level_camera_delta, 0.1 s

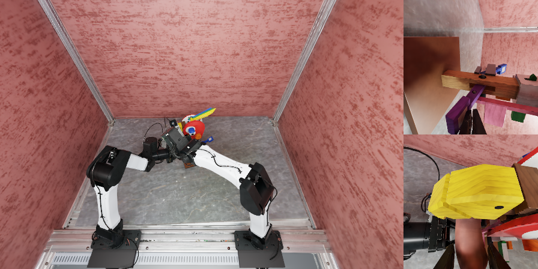R -100 658 503, -17 62 77, 93 -16 33, 33. L -105 802 542, 89 27 37, 26 -96 8, 0. Camera 889, 0 77 64, 100 0 0

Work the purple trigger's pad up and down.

R498498500501500500467 L479477493502500499500
